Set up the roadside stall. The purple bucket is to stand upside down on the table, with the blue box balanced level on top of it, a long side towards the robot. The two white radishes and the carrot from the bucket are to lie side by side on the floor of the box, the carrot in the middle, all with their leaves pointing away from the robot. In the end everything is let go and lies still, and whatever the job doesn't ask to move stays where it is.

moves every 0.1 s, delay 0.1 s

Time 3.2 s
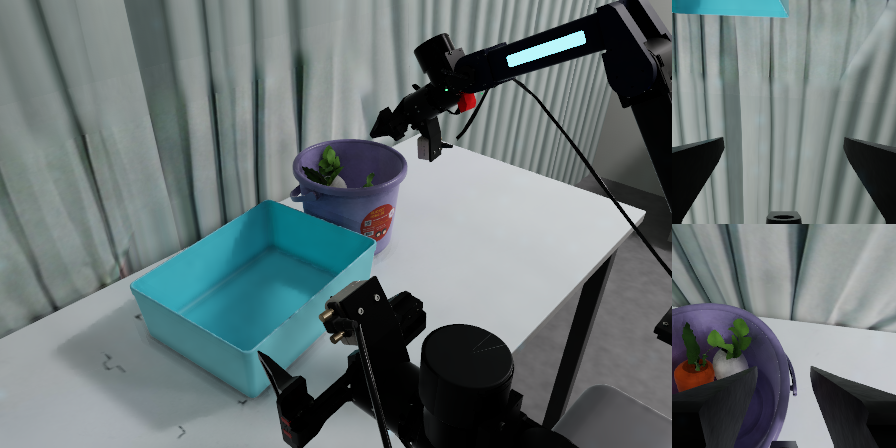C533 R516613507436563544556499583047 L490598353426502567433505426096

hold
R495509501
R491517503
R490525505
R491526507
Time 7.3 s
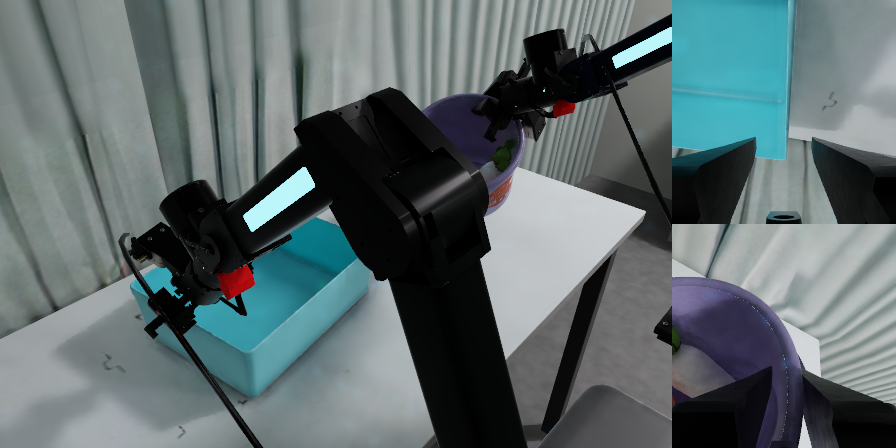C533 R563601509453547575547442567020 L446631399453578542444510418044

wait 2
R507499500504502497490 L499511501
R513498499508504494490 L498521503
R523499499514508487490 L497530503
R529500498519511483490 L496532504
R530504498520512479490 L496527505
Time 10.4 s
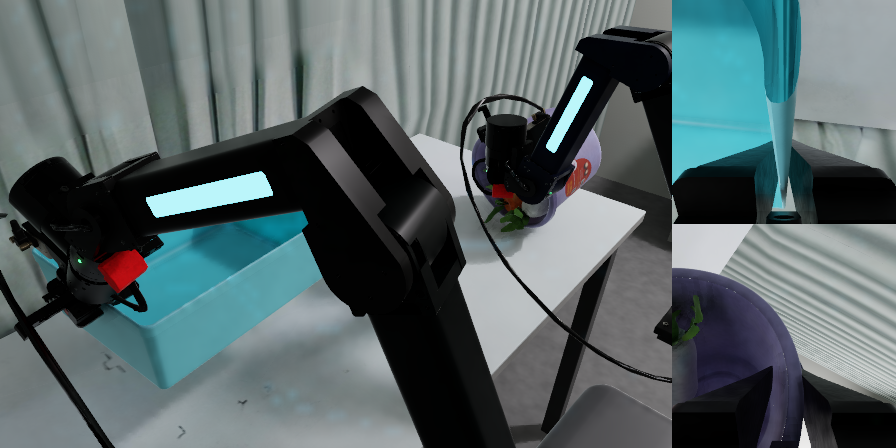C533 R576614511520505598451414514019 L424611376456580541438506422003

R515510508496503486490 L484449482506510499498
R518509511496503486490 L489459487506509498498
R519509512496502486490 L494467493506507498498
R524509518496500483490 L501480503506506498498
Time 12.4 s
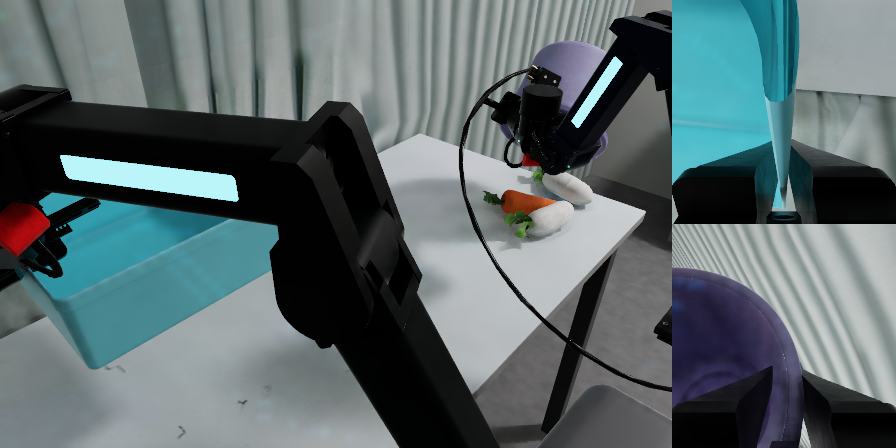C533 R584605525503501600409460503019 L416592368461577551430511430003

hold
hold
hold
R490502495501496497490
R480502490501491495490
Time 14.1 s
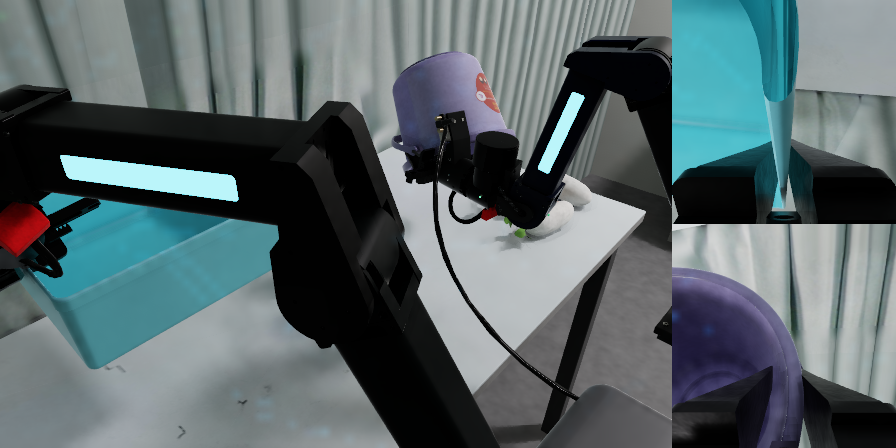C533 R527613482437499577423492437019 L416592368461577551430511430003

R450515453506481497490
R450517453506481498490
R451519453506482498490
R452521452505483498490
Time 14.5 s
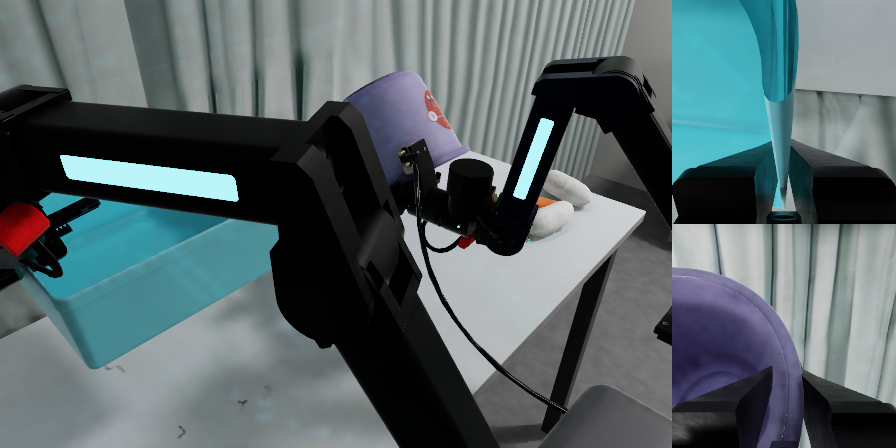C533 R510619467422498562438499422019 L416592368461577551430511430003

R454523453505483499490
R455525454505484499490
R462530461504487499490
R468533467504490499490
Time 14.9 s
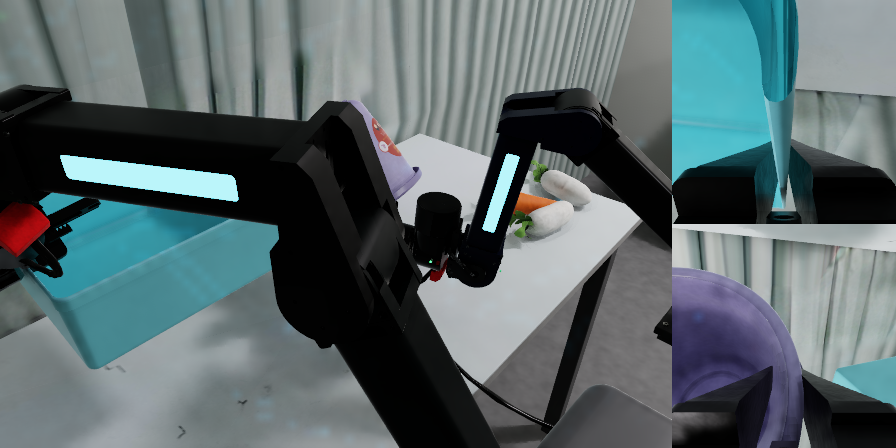C533 R491629447409497542458507410019 L416592368461577551430511430003

R478530477503494499490
R484522483502496500490
R492514491
R498511496
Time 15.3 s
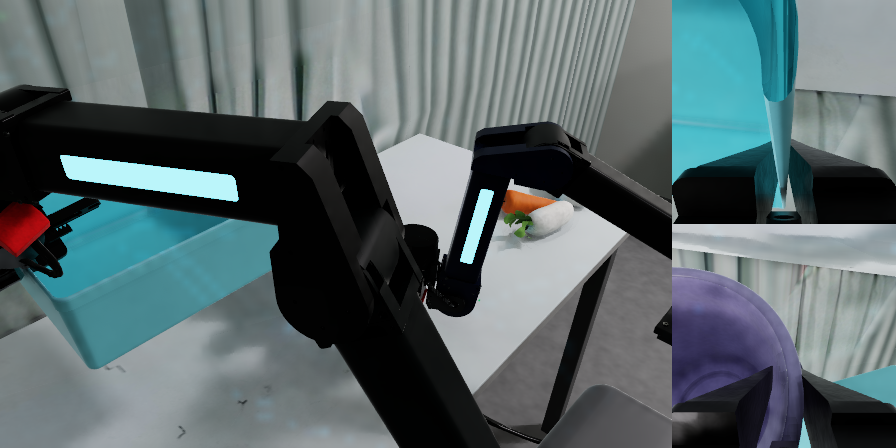C533 R483639439406498535465511407019 L416592368461577551430511430003

R501509499
R501507499
R501507499
R501509499
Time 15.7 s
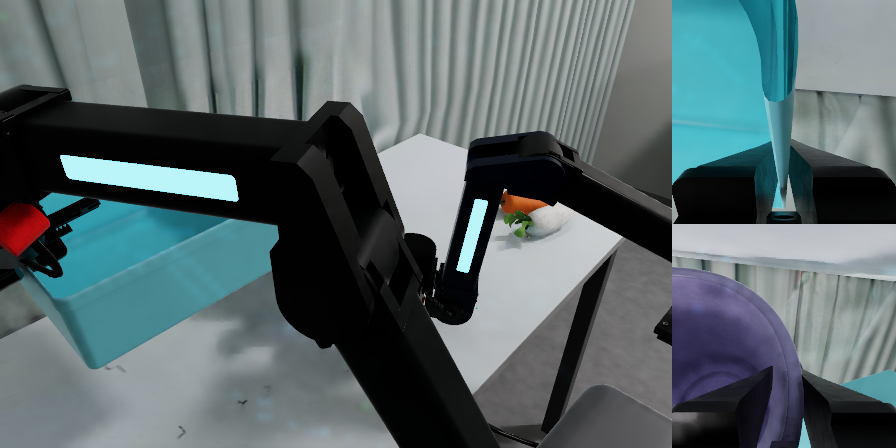C533 R482643438406497534466512407019 L416592368461577551430511430003

R501507499
R501504499
R500501499500500502521
R500500499500500502521
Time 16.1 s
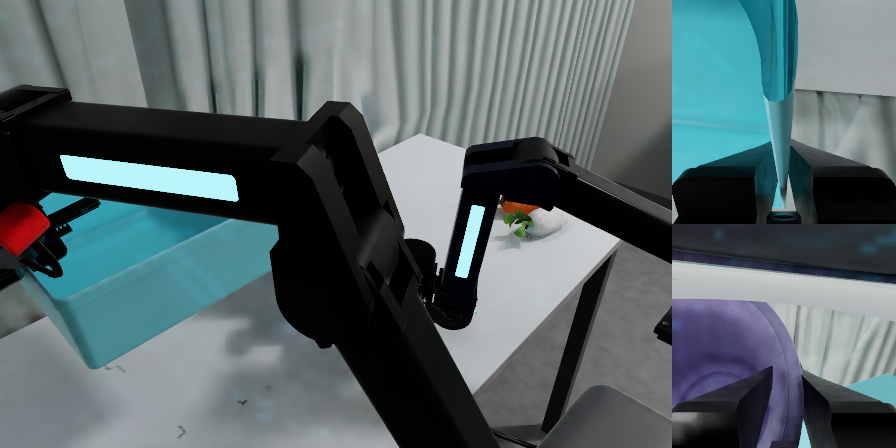C533 R482645438406497534466512407020 L416592368461577551430511430003

R501502499500500501518
R502508498
R502509499
R501507499
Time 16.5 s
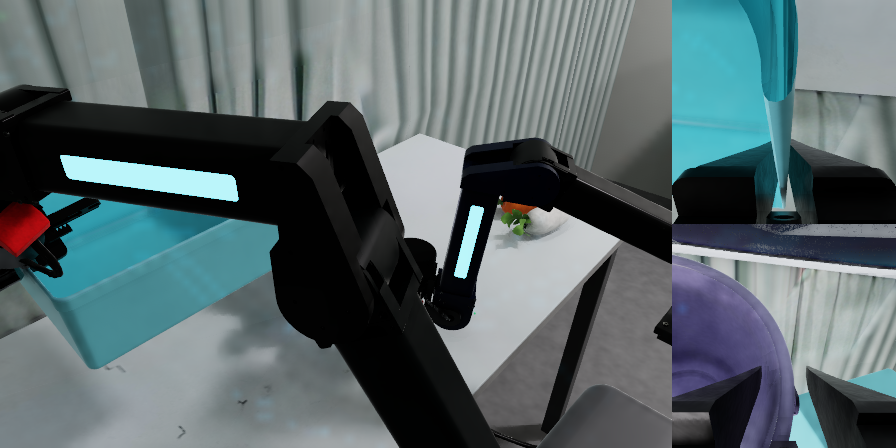C533 R482643439406494534466513407039 L416592368461577551430511430003

R501505499
R506505497496499498500
R511507495494499497500
R517508493490500495505
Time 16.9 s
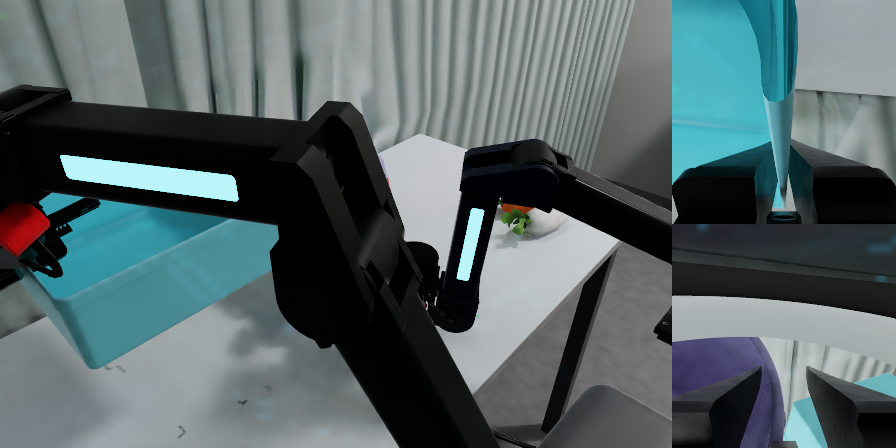C533 R484647438406499534466511407039 L416592368461577551430511430003

R521506491488500494505
R524509490490500491506
R524511491492500488500
R524511492492501487500
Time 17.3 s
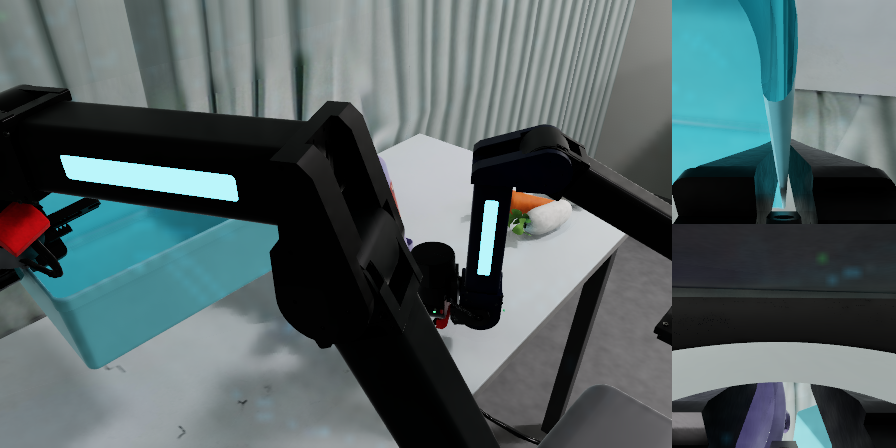C533 R491651435406511533467503406044 L416592368461577551430511430003

R524510491490502487500
R524510491488503488500
R524509491486503489500
R517504495484505495500
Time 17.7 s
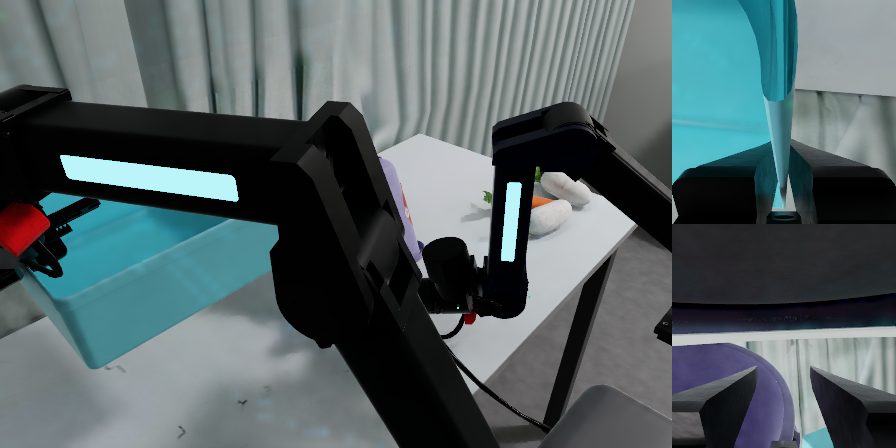C533 R503657431412534531465496406046 L416592368461577551430511430003

R508499497482507501500
R503496499482508505496
R501495499482509507500
R502497500481509507495
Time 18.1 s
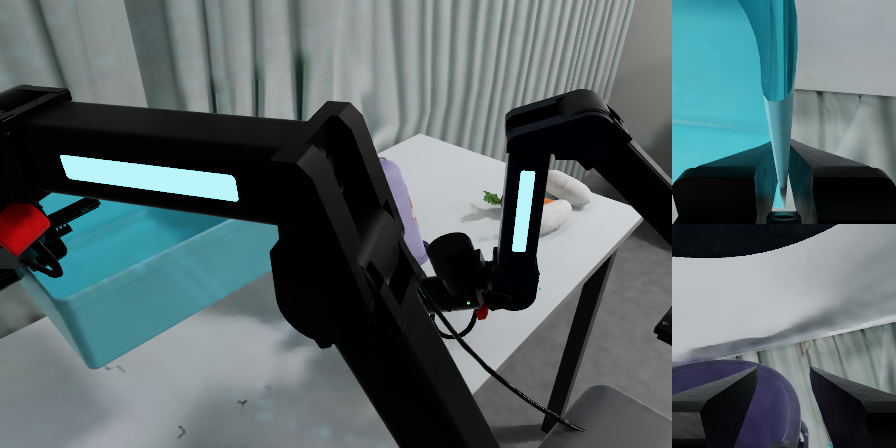C533 R506657429414541530459480411046 L416592368461577551430511430003

R502496501481509506500
R511499498486507501494
R520503494491504496494
R526505492501499492494
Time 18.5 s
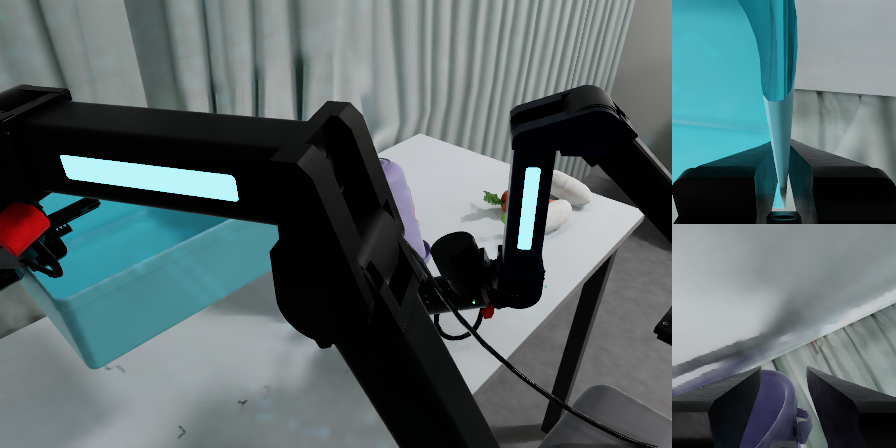C533 R510658428416545529451459423038 L416592368461577551430511430003

R527504491508495491500
R525489496509495490500
R523476500507497488500
R533462507506499482500 L507500506
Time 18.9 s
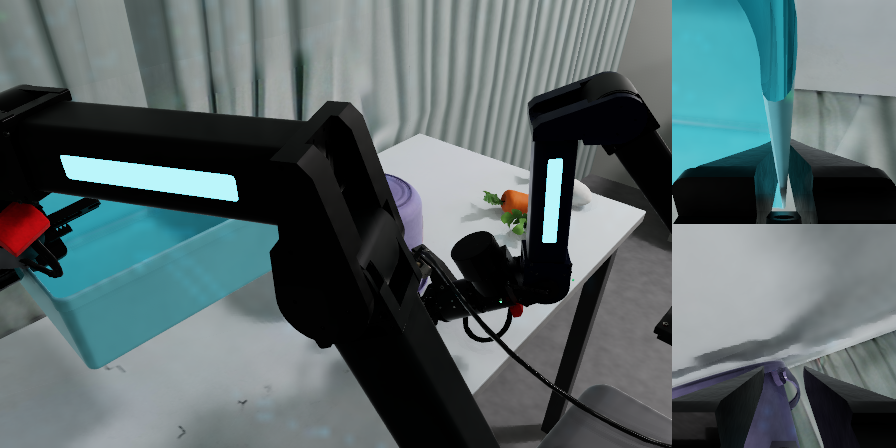C533 R520660424420554528450468420035 L416592368461577551430511430003

R548459511506499474500 L513501512
R557469527504503474512 L524500523
R561482539501507476512 L530499529
R560491547498510480520 L532499531
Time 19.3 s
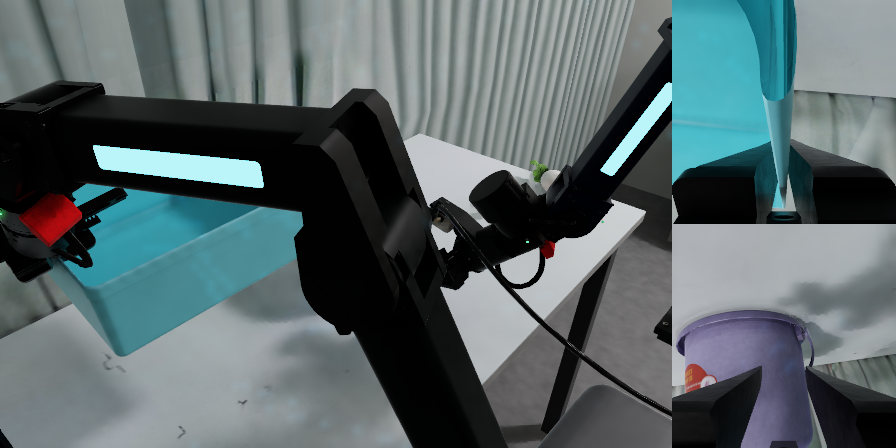C533 R536642431437570533443486419042 L423592374463577552429512431003

R554490549497510484514 L531499531
R550491550497509488518 L530500529499497501498
R549491550498509489512 L529499530498497501498
R548492551498507491512 L529498530499497502498
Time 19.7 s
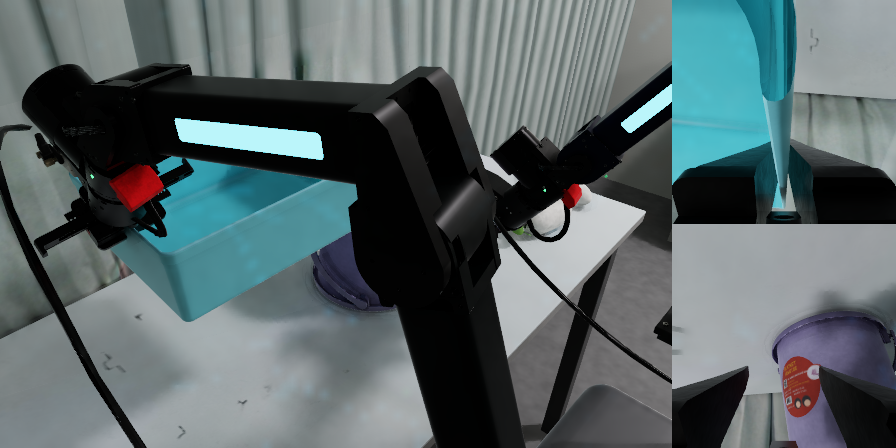C533 R556639452457582538429496430065 L438592387464578552428512432003

R547493552498505493507 L529498530499497502498
R546496552498503495506 L529498530499496502498
R545499551499501496500 L528498530500496503498
R544499552499500498500 L528498530500496503498
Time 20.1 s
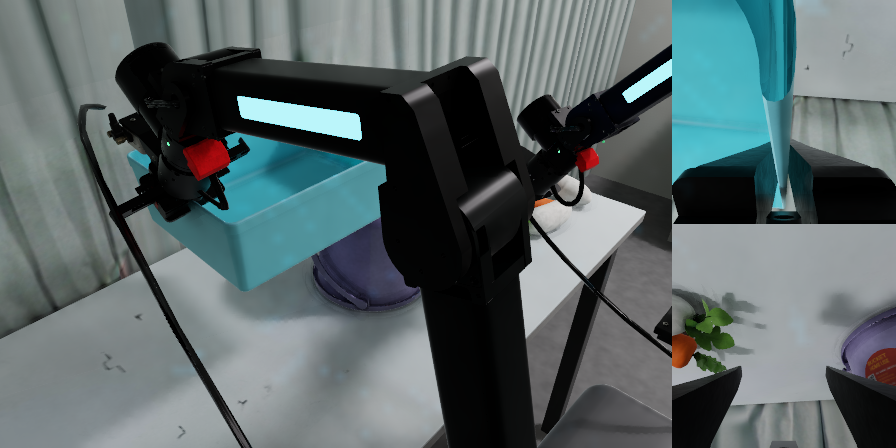C533 R574637472468586540422500437075 L451592400465579551428512432003

R544500553 L527497531500496503498
R544500553499499499500 L527496531500496503498
R544501552 L526496532501496504498
R544500552499499499500 L526496532500496504498
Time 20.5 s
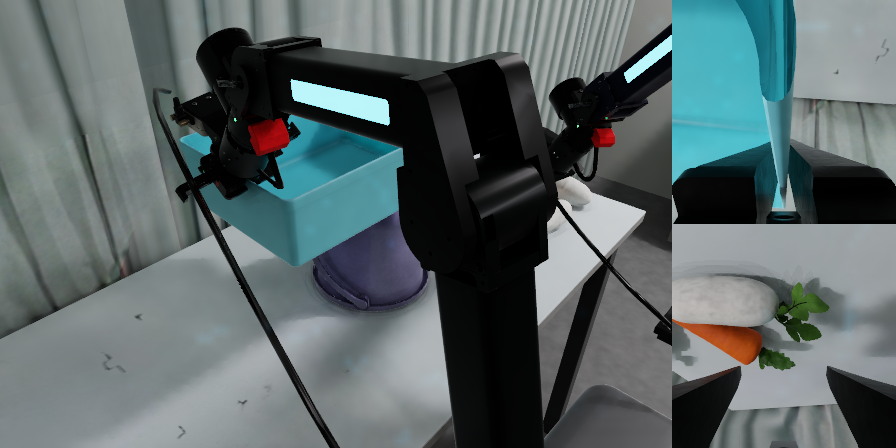C533 R592638494471587539420501440075 L465593413465579551428512432003

R544501552498499499500 L526496532500496504498
R543501551498500499500 L526496532501496503498
R543502550498500500500 L526496531501496503498
R544502550497500500500 L518496526500496504498
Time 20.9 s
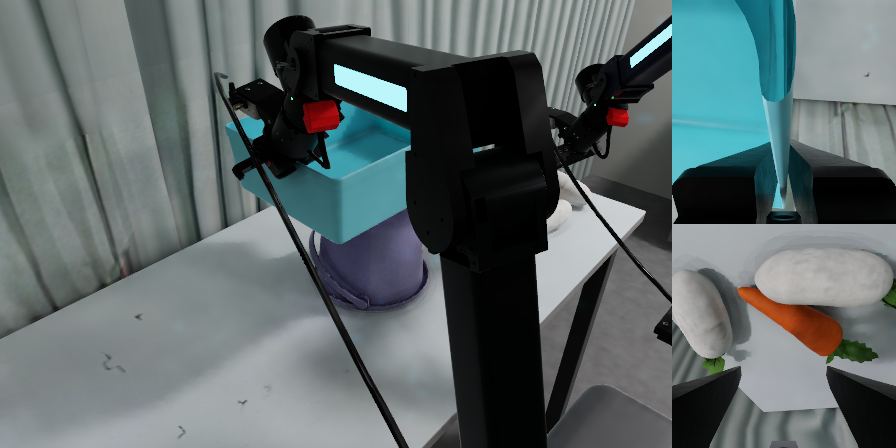C533 R609639515474588539419501442075 L479593425465579551427512432003

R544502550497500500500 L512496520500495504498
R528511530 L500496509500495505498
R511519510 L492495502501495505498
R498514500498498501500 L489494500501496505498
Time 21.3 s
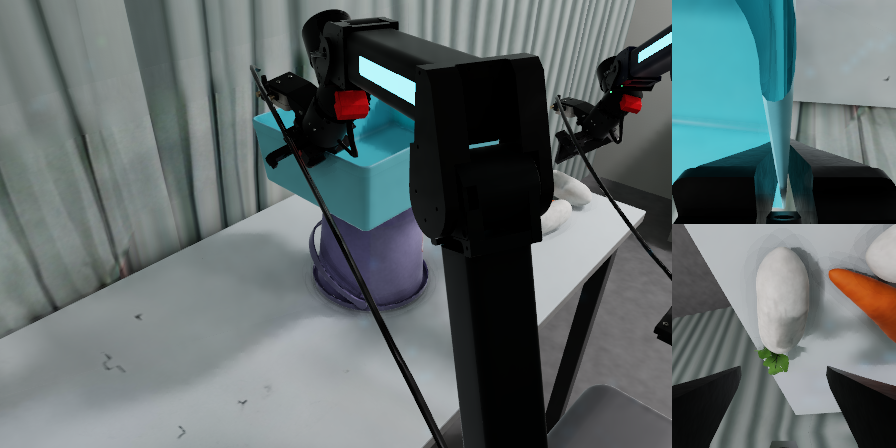C533 R624641532476589538417502444075 L486593432466579550427512432003

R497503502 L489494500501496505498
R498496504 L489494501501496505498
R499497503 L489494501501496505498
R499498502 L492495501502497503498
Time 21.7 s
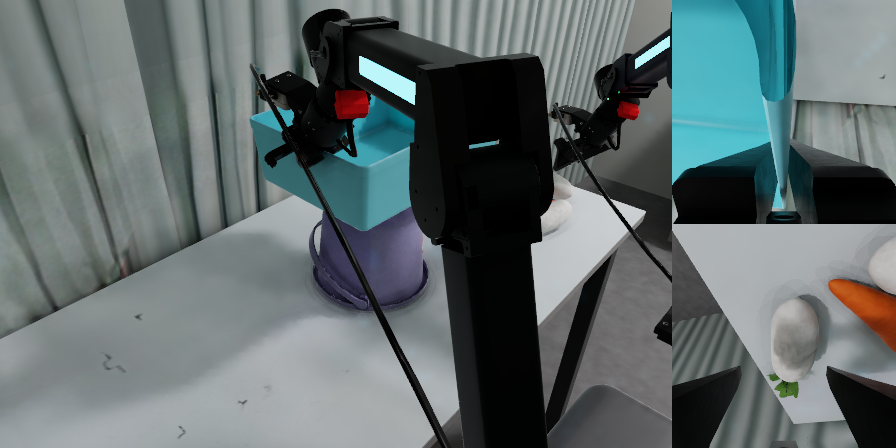C533 R624645531475590536418500443075 L485593432464579549428510431003

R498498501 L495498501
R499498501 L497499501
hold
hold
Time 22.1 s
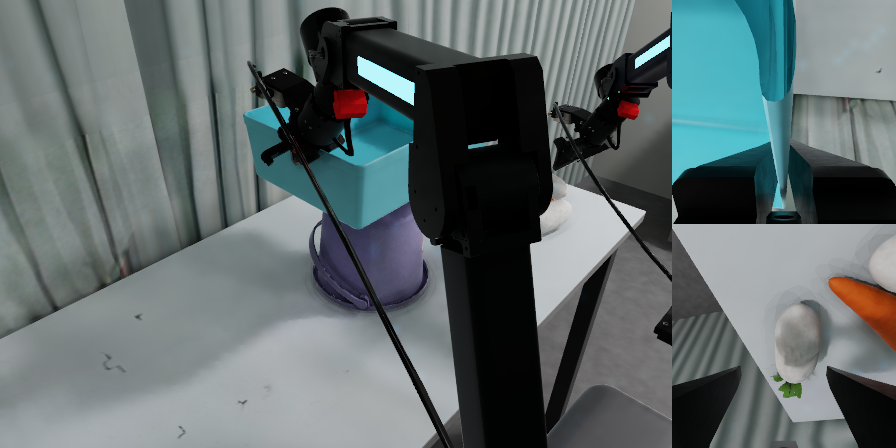C533 R623645532474590536418500442075 L483592432461578550430510430003

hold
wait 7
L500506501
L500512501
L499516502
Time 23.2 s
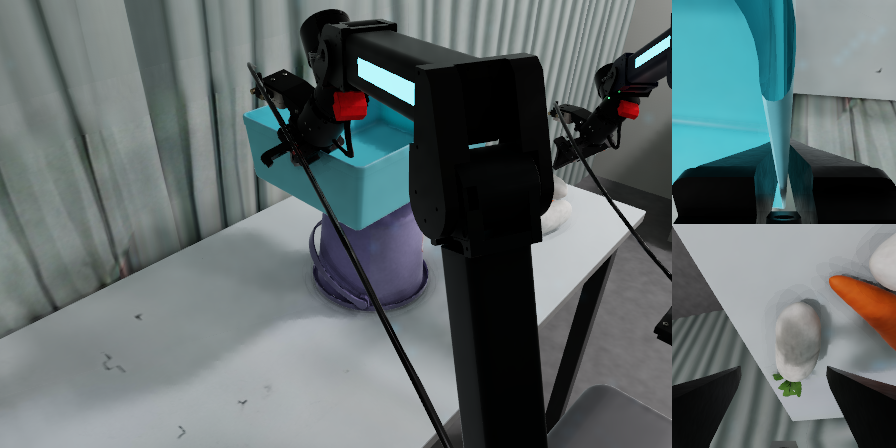C533 R623645532474590536418500442075 L483593432461577550430510430003

L499515502
L499514503
L500516502
L500513501
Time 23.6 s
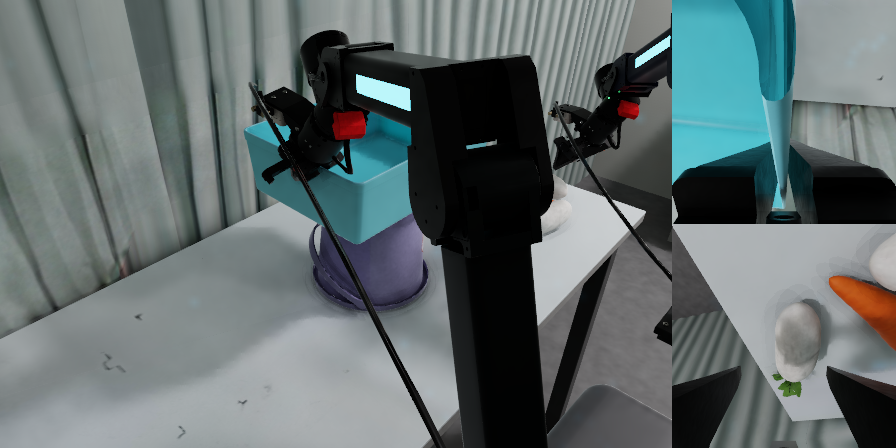C533 R623645532474590536418500442075 L483599432461577549430510429003

L500509501
L500503502500500501538
L500501502500500501538
L500505497497501501528
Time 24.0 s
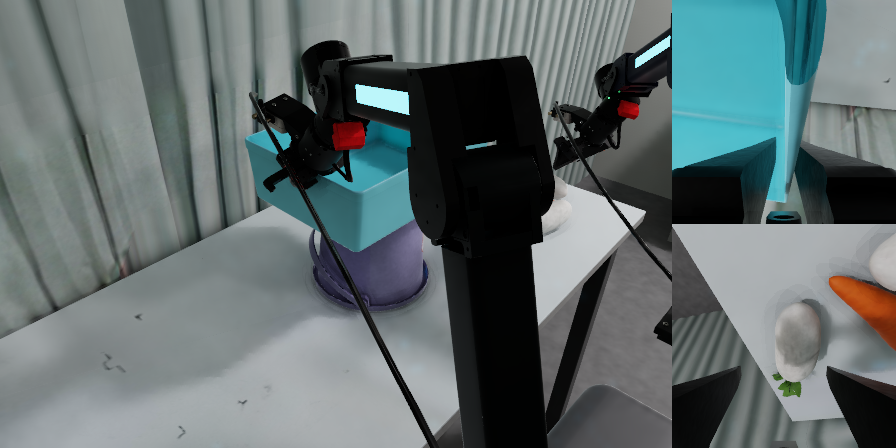C533 R623645532474590536418500442075 L483601433461576552430512430012

L501512493494501501508
L501514492493501500500
L500514492493501501500
L500513493493501501500
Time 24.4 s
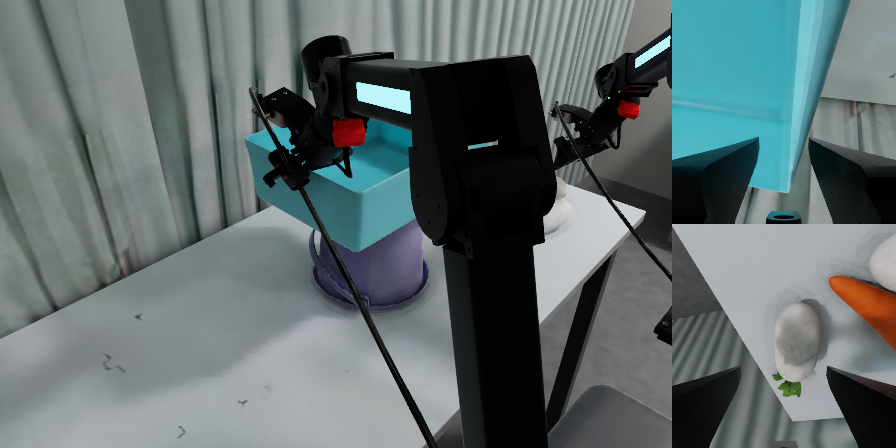C533 R623645532474590536418500442075 L483599434461574554430514430039

L501499493495500501500
L503486493
L504467492500500500505
L504455488500500500505
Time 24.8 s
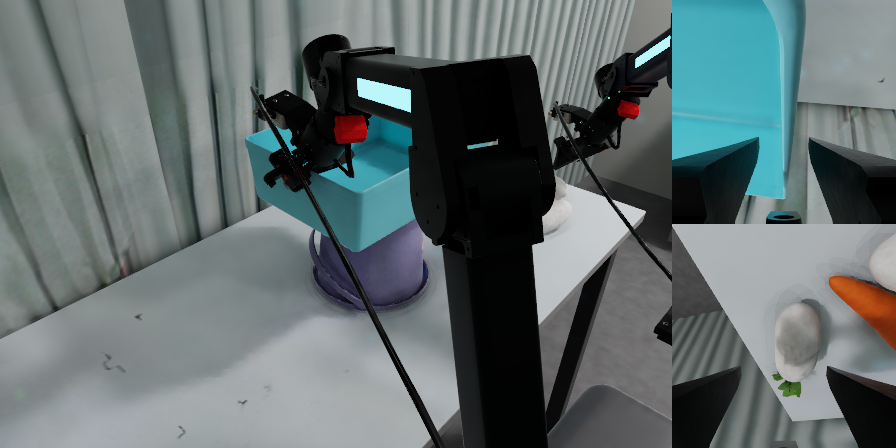C533 R623645532474590536418500442075 L484598432461577550430510429040

L493452473500500500512
L483456460499500500509
L478471445501499503516
L482482438505500507512
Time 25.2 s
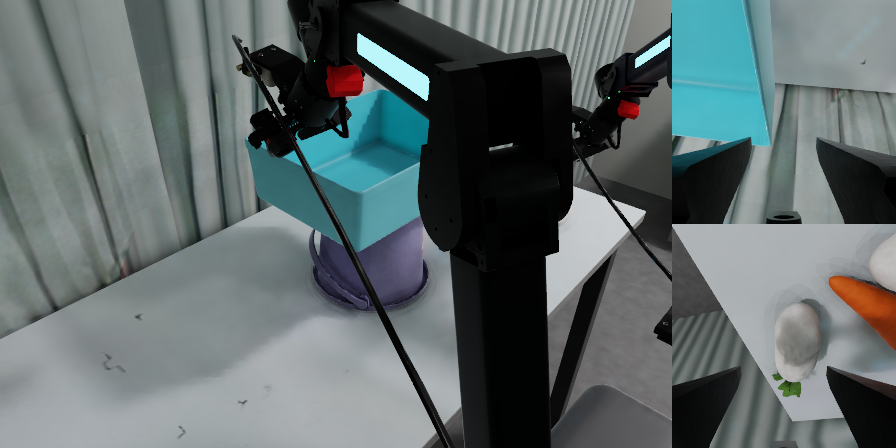C533 R623645532474590536418500442075 L481582424460576551430511429052

L496501438511500513514
L505511441516499518508
L511516443519498521512
L508513444521497522509
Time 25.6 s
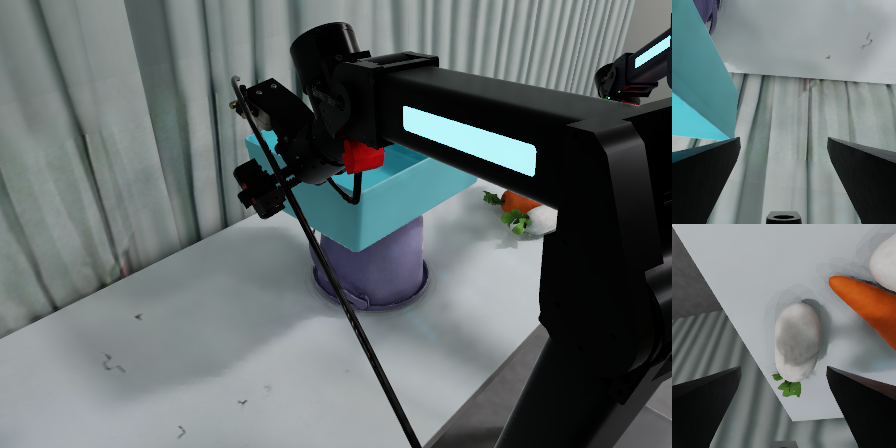C533 R623645532474590536418500442075 L481585395448563558431508429071

L508512443521496523512
L509512442520496523508
L510512441520496523512
L510512440519497523509
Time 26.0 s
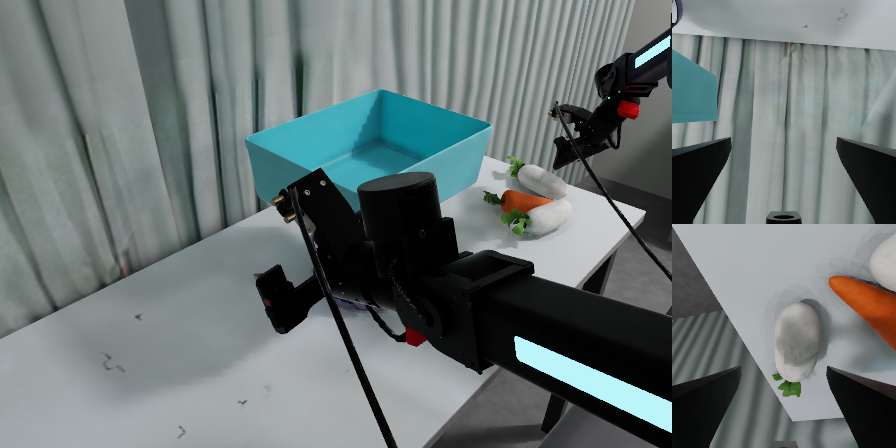C533 R623645532474590536418500442075 L486594371432532566432507427086

L510509453516498518509
L510507466511500514505
L507504483505501507500
L504505496500502502500
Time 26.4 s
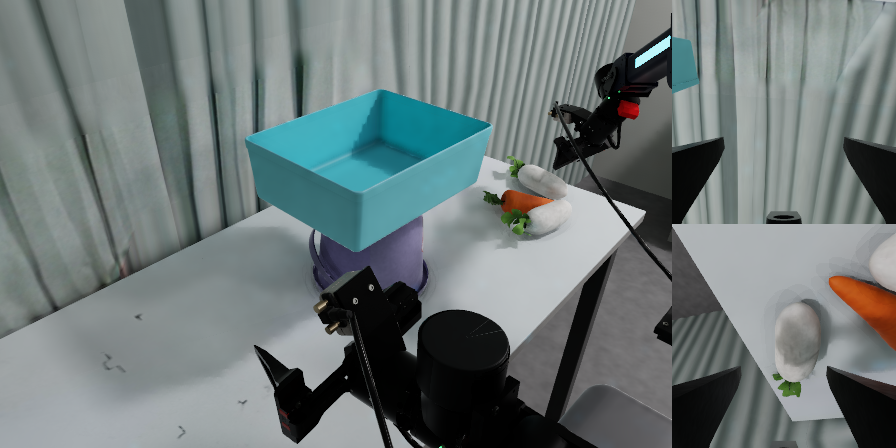C533 R623645532474590536418500442075 L489597354424503565435506424096

L502502502
hold
hold
L501498501
